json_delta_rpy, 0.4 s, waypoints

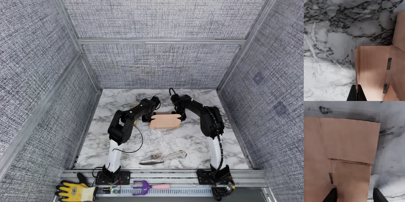R 382 -125 15, -6 3 -100, 5 -100 -3, 47. L 370 92 35, 12 2 -99, 4 -100 -1, 2. Camera -124 72 881, 64 0 -77, 0 -100 0

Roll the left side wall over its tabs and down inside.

{"right": {"position": {"x": -11.7, "y": 18.6, "z": 13.4}, "rotation": {"roll": -1.6, "pitch": 0.0, "yaw": -0.4}, "grip": 0.28}, "left": {"position": {"x": 0.9, "y": 1.0, "z": 0.2}, "rotation": {"roll": 0.0, "pitch": -0.4, "yaw": 0.3}, "grip": 0.00}}
